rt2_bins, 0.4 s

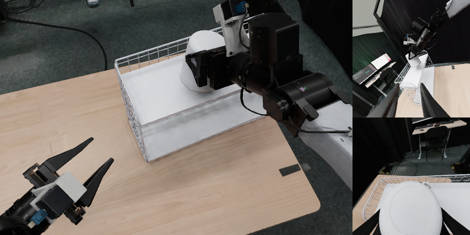R 443 -141 314, 84 28 -45, 21 -96 -21, 83. L 275 104 347, 50 -86 8, -71 -47 -52, 42. Camera 54 43 785, 49 -15 -86, -29 -96 0

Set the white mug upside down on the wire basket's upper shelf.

0 133 123 125 113 122 126 142 129 128 128 128 127 129 141
